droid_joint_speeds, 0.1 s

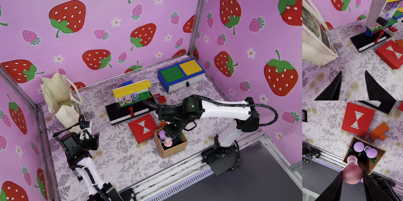R joints 63 83 87 -80 3 41, 141 -53 226, 16 20 -97, 37 -92 -13, 42. L joints 14 67 40 -18 35 30, 326 287 158, 70 -42 -57, -51 -86 0, 52. Camera -185 196 1096, 50 -24 -83, -43 -90 -1

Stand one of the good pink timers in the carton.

[0.00, -0.09, -0.33, 0.35, 0.01, 0.55, 0.67, 0.00, 0.00, 0.00, 0.00, 0.00, 0.00, 0.45]
